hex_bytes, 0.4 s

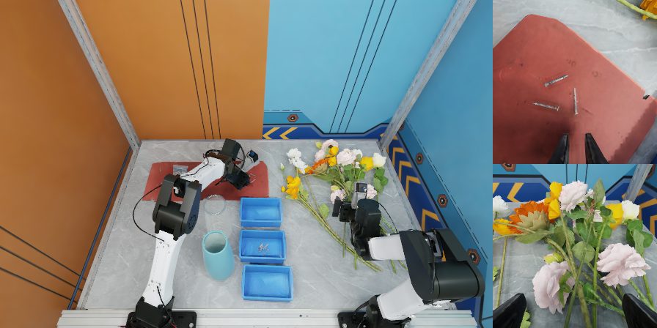R 370 817 499, 14 41 90, 99 -6 -13, 94. L -9 866 616, 43 86 27, 64 -8 -76, 16. Camera 900, 0 77 63, 100 1 0

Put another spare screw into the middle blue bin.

8008008008008008000007FC7FF80F802810808D27
